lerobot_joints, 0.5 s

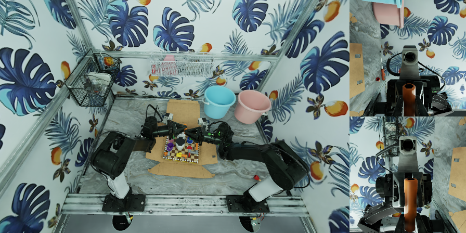R joints 30 92 35 55 -44 89, 296 0 216, 26 96 -2, -2 -2 -100, 14. L joints -17 99 41 58 55 -90, 325 16 215, 21 -98 -1, 3 -1 100, 14. Camera -135 84 854, 64 -2 -76, 0 -100 3
{"right_j1.pos": 30.1, "right_j2.pos": 91.9, "right_j3.pos": 35.4, "right_j4.pos": 54.9, "right_j5.pos": -43.9, "right_j6.pos": 88.9, "right_grip.pos": 14, "left_j1.pos": -17.0, "left_j2.pos": 98.9, "left_j3.pos": 40.7, "left_j4.pos": 58.3, "left_j5.pos": 54.6, "left_j6.pos": -90.0, "left_grip.pos": 15}

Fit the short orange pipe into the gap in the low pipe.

{"right_j1.pos": 30.2, "right_j2.pos": 91.9, "right_j3.pos": 35.6, "right_j4.pos": 54.7, "right_j5.pos": -43.8, "right_j6.pos": 89.3, "right_grip.pos": 31, "left_j1.pos": -16.9, "left_j2.pos": 99.2, "left_j3.pos": 40.9, "left_j4.pos": 58.1, "left_j5.pos": 54.8, "left_j6.pos": -90.0, "left_grip.pos": 9}
